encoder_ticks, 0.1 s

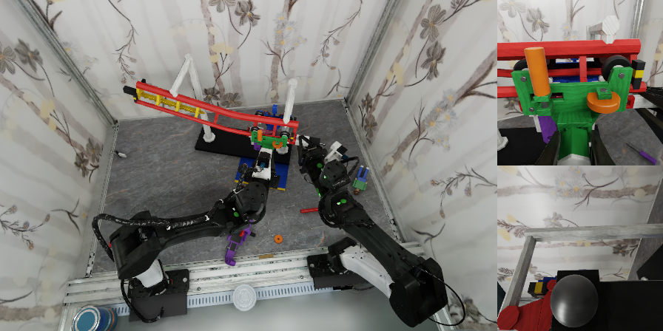R joints 21 50 29 23 9 92, 331 -206 292, 98 21 1, 0 3 -100, 19. L joints -69 97 62 36 -50 2, 289 -89 295, 94 -34 1, -34 -94 -5, 28. Camera -129 -4 961, 50 -3 -86, -10 -99 -2
2284,2618,2379,2309,2145,3092,19,1258,3152,2754,2454,1482,2066,28

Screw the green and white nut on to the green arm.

2278,2616,2380,2305,2135,3094,4,1255,3146,2752,2429,1472,1964,11
